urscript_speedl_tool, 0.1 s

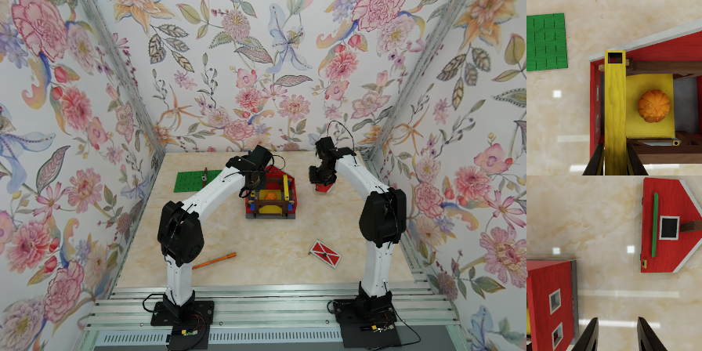R 234 742 600, -8 94 33, 100 9 0, 31. L -35 693 543, 2 87 49, 100 -2 -1, 16. Camera 872, 1 76 65, 100 -1 0

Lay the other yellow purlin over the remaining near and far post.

speedl(in_tool([0.047, 0.130, 0.048, 0.05, -0.11, 0.05]), a=5) # right
rq_move(164) # right
speedl(in_tool([0.004, 0.019, 0.017, -0.03, 0.01, 0.01]), a=5) # left
rq_move(255) # left
